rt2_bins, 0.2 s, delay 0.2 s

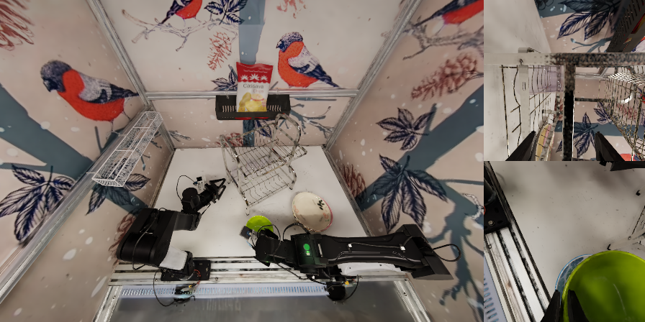R 79 23 153, 35 53 -77, 88 -46 9, 6. L 344 158 147, 71 -70 -10, 6 -8 100, 55. Camera -48 62 797, 64 0 -77, -1 -100 -1

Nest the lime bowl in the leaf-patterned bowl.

0 128 128 118 129 129 127 255 128 128 128 128 128 128 99
